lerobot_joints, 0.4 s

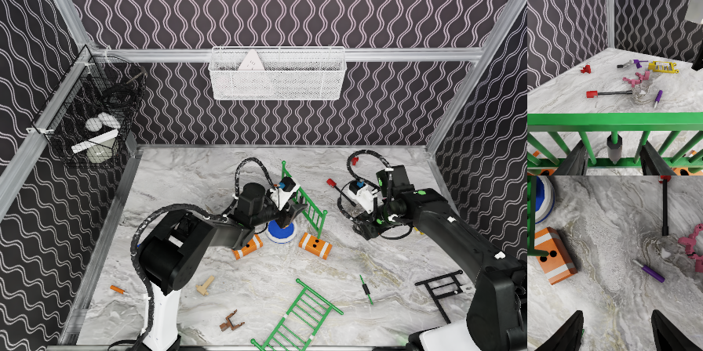R joints 12 85 63 -46 -8 -21, 326 -218 127, 35 20 -92, 55 -83 3, 63. L joints -32 115 56 43 27 7, 403 -40 126, 49 -84 -24, -86 -51 -1, 48. Camera -125 56 891, 63 1 -78, 0 -100 -1
{"right_j1.pos": 11.6, "right_j2.pos": 84.8, "right_j3.pos": 62.9, "right_j4.pos": -45.7, "right_j5.pos": -7.5, "right_j6.pos": -21.3, "right_grip.pos": 67, "left_j1.pos": -32.1, "left_j2.pos": 114.6, "left_j3.pos": 56.3, "left_j4.pos": 42.7, "left_j5.pos": 26.5, "left_j6.pos": 6.9, "left_grip.pos": 51}

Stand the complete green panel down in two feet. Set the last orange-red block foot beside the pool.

{"right_j1.pos": 11.6, "right_j2.pos": 84.8, "right_j3.pos": 62.9, "right_j4.pos": -45.7, "right_j5.pos": -7.5, "right_j6.pos": -21.3, "right_grip.pos": 68, "left_j1.pos": -32.1, "left_j2.pos": 118.0, "left_j3.pos": 56.1, "left_j4.pos": 45.4, "left_j5.pos": 26.4, "left_j6.pos": 7.3, "left_grip.pos": 40}
